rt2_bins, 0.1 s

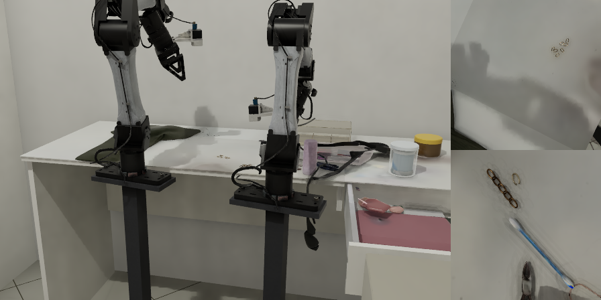R 289 -101 62, -6 34 -94, 98 17 0, 56. L 267 199 263, 37 -31 -88, -81 -57 -14, 94. Camera -960 -482 429, 88 38 -28, 40 -92 0

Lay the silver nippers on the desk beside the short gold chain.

0 128 124 143 130 124 127 0 128 128 128 128 128 128 0
